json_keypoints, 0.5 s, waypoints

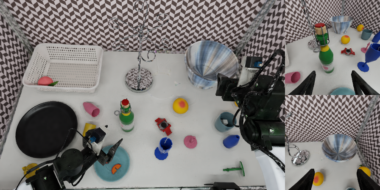R 351 -316 327, 92 -4 -38, -4 -100 -1, 80. L 203 85 182, 73 -63 -26, -66 -75 -4, 70. Camera -12 4 851, 49 -4 -87, -2 -100 3
{"right": {"points": [240.1, -311.7, 372.5, 353.3, -266.4, 327.5, 348.8, -366.2, 326.8]}, "left": {"points": [114.6, 160.7, 213.1, 172.9, 51.3, 180.4, 232.3, 119.3, 183.7]}}

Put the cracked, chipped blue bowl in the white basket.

{"right": {"points": [239.0, -311.9, 378.3, 352.5, -266.6, 334.2, 348.4, -366.1, 334.1]}, "left": {"points": [94.6, 113.3, 209.6, 138.3, -3.5, 179.9, 205.8, 56.0, 181.5]}}
